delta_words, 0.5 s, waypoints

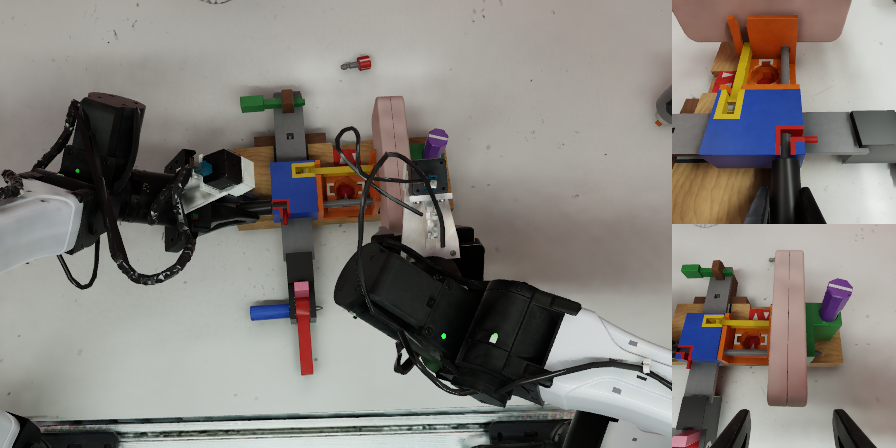R 105 709 217, -6 71 71, 100 -1 10, 53. L -71 801 275, 86 50 7, 8 0 -100, 17. Camera 854, 4 95 31, 100 -4 0

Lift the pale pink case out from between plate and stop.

R left 7 down 34 away 32 cw 1 close 1 L right 0 tipaway 0 close 17
